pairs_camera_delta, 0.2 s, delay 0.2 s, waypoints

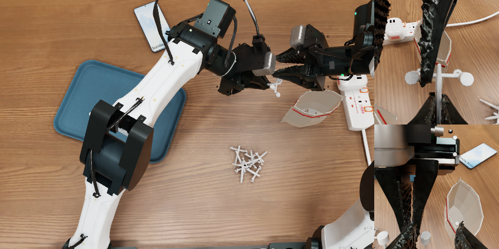R 198 -124 771, -82 -3 57, 24 -92 29, 28. L 168 -91 802, 83 36 43, -22 92 -34, 4. Camera 900, 0 -32 -95

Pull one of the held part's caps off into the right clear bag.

R: position x=-7 y=+10 z=+8 rotation rx=-2.0 ry=+0.1 rz=-0.1 grip=-1 | L: position x=-1 y=+0 z=+1 rotation rx=-0.1 ry=-0.2 rz=-0.2 grip=-4
